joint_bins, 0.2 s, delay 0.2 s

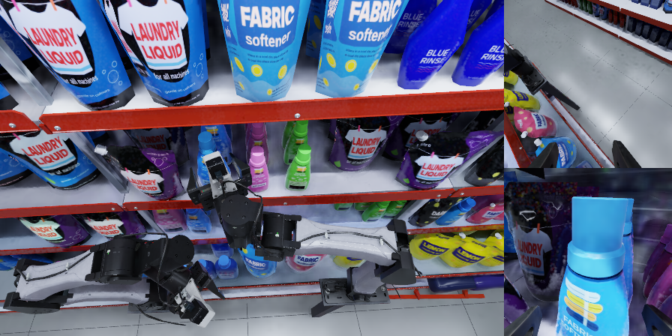R joints 81 91 91 2 60 -4, 213 90 451, 94 35 0, 35 -94 3, 92. L joints -84 45 63 -65 29 43, -57 104 278, -42 -64 -65, -72 67 -20, 49. Camera -136 -3 969, 54 1 -84, -3 -100 -3

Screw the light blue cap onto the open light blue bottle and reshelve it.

133 126 127 127 133 127 255 128 128 128 128 128 128 137
